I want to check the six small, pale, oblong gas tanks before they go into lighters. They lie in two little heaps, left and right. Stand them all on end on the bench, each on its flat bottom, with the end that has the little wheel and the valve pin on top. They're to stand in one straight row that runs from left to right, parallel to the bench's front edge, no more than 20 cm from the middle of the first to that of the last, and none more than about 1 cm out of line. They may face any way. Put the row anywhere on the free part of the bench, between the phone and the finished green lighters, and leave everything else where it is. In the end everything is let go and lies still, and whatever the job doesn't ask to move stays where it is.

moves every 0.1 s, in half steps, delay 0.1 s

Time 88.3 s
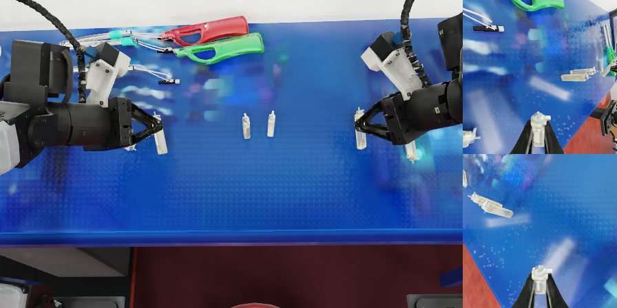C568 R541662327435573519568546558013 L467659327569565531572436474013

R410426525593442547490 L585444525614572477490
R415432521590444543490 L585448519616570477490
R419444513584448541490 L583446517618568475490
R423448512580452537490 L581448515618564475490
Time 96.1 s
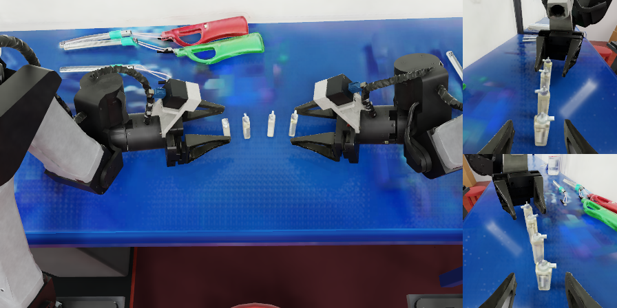C568 R518667330406529515517503599053 L491665331597519518519497402053

R544462499 L447464485504498504500
R548464493494510494500 L449472479505496516500
R549472487485518487500 L455486477503492524500
R549484485475530483500 L457502475500490534500
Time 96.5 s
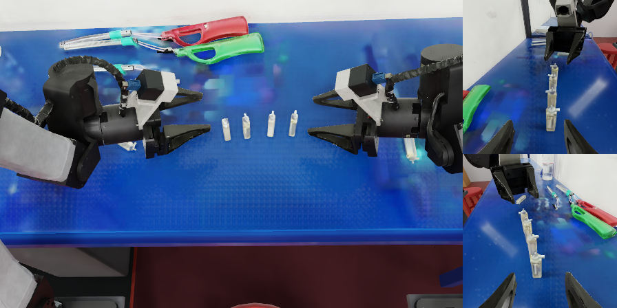C568 R525660331406529520521500598053 L484657332595521524524505403053

R555496491469540478500 L455518479498486542500
R558510493465550476500 L451530481497486550500
R564514498461558474500 L451530485497488556500
R568518498461566474495 L448526491500492564495
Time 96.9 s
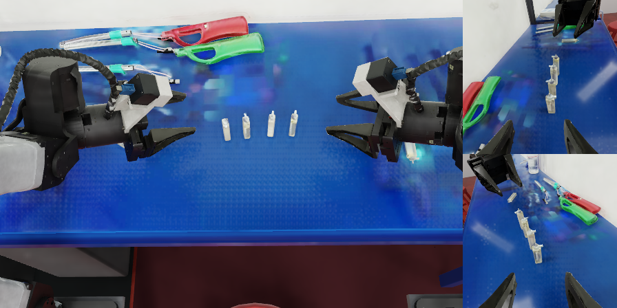C568 R532655328414539533537505593053 L478654329588536531527515405053

R572518500461574474495 L444524493502494572495
R578524501463582476494 L439528486499502584495
R582526499465586476500 L433530482497510592500
R586528499471590478500 L431532478494522600500
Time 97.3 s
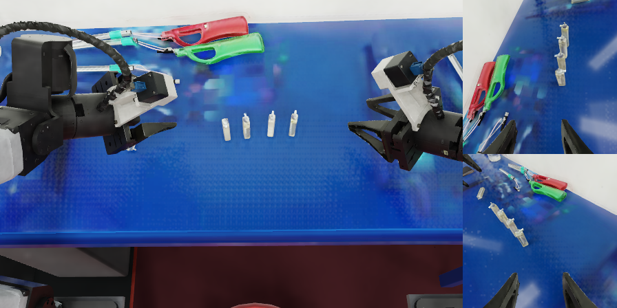C568 R541653327433552553566510575047 L471653331570561537523529407047

R590526501475592479500 L425534474490530606500
R592528501483592481500 L424538470484538605500
R596526504489594481500 L420544469480544605500
R596528502497590484494 L418546467474550603494
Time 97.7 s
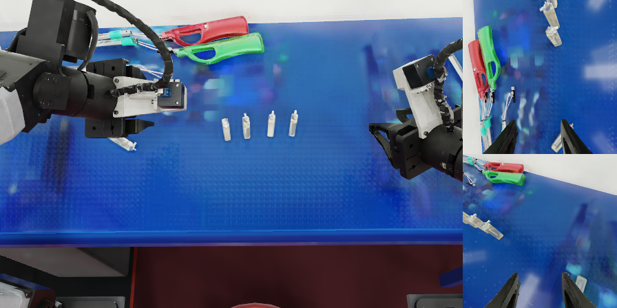C568 R551655325462563567590508544046 L463653331538587530493535407046

R598524504505588484494 L418540469472556601494
R580530507507568488500 L425542474471552586500
R560534509508550492500 L431546476474548575500
R537528514510532497500 L447554479479532551500
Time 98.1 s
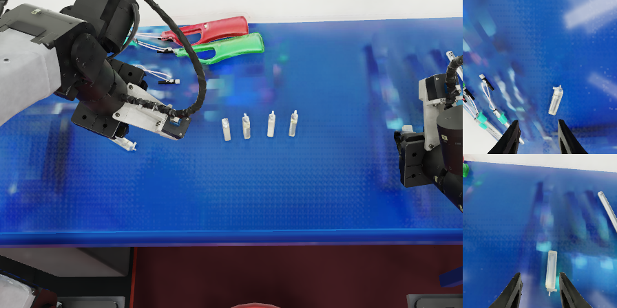C568 R562662323491567573599500512041 L455658329501599516457515411041

R519518519512520501500 L465558484486520531500
R507494522516512503500 L481544489491510516500
R501482524516510505500 L489534489491504510500
R501476522514508505500 L494524494494502506500
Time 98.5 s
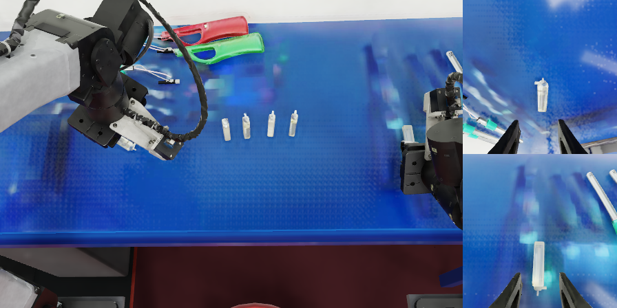C568 R565668322498568573600498505041 L450663328487599511447503415041

R503480520512508503500 L496520494494500504500
R503482518510508503500 L496520494494500504500
R503484516510508501500 L496520492494500504500
R503484516510508501500 L496520492494500504500
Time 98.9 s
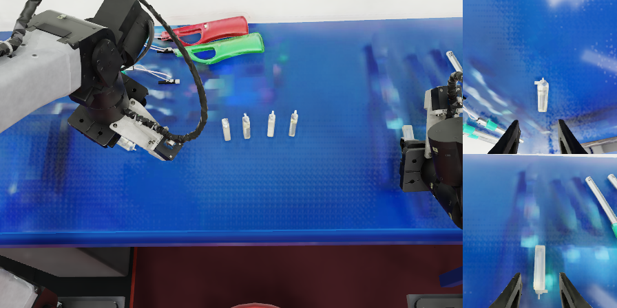C568 R565667323498567574600499504041 L450664328487598512446503416041

R503484516510508501500 L496520492494500504500
R503486514508506500500 L497520490492500504500
R503488514508506500500 L497520490492500504500
R503488514508506500500 L499518490494500504500
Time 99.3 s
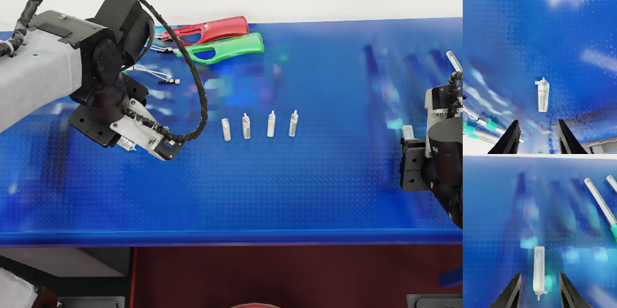C568 R565667323498566575600498504041 L450664328486598512446502416041

R501488514508506500500 L499514490494500502500
R503488512508506500500 L498514492
R503488512508506500500 L499514490
R503488512508506500500 L499514490
R503488512508506500500 L498514492
R503486514508506500500 L498514492
R503486514508506500500 L499514490
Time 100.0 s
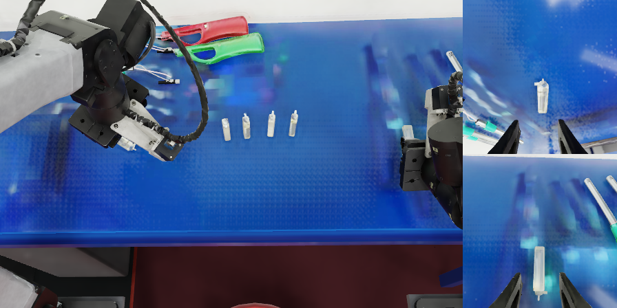C568 R565667323498566575600498504041 L450664328486598511446502416041

R501488512506506500500 L499514490
R501490510506506500500 L499514490
R501490510506506500500 L499514490
R501490510506504502500 L498514492
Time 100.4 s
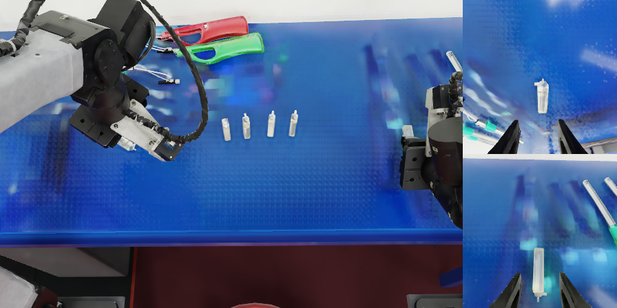C568 R565667324499566576600498503041 L449664328486598511446502416041

R501490510506504502500 L498512492
R501490510504504500500 L500508494
R502492508 L500506496
R502492508504504500500 L500504496
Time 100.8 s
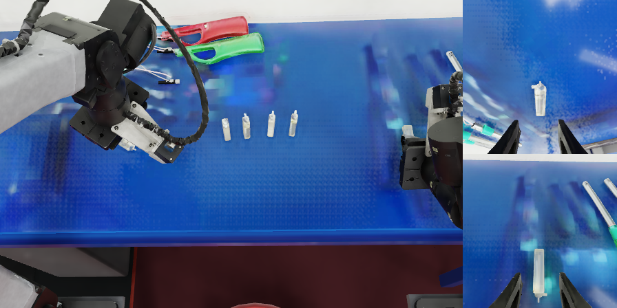C568 R565666324499565576600498503041 L449666327485598510446500416041

R502492508504504500500 L500506496
R502492508504504500500 L500504496
R502492508504504500500 L500504496
R502492508504504500500 L500504496
R502492508 L500504496
R500492508 L500504496
R500492508 L500504496
R498492506 L500504496
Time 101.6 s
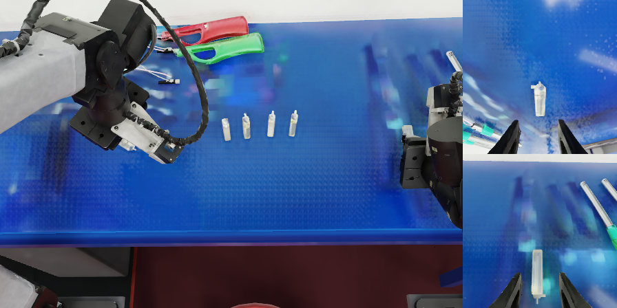C568 R565667324500565576600498501041 L449666327485598510446500416041

R498492506 L500504498
R498492506
R498492506
R498492506
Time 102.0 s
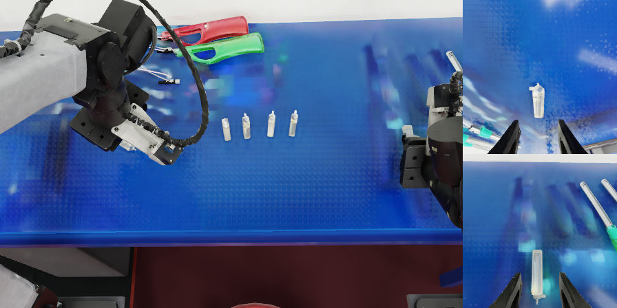C568 R565666324500565576600498501041 L449666327485598509446499416041

R498492506
R496504508 L502508498
R493514510 L504516498
R494528508 L504528498
R494534504 L506534500502498500500
R498526500 L506524504
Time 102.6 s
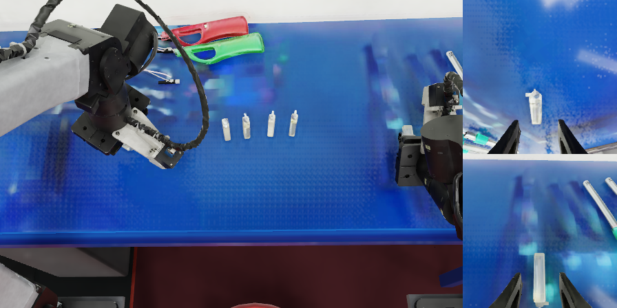C568 R565669326501565576600498501041 L449669326485599508446498416041

R498520500 L506520506
R498514502506500504500 L505516510506496498500
R500514500 L504514506
R502516496 L502514506
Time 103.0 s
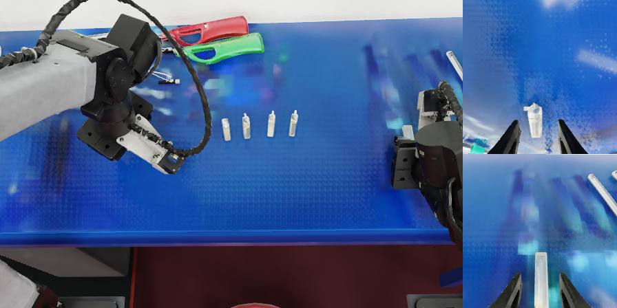C568 R564673326500564577600498501041 L449673326485599508446498416041

R500514498 L502514506
R502514496 L504510506
R502518494 L502512504
R502516494 L502512504
